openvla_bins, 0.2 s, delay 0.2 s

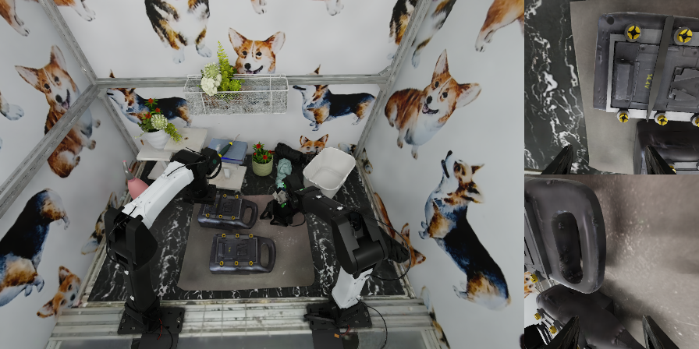R 21 178 898, -65 47 60, 76 47 46, 52. L -222 106 846, -12 57 81, 99 10 7, 59. Camera 880, -1 -65 -76

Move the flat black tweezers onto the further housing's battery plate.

128 128 128 128 128 128 146 126 129 125 128 127 127 168
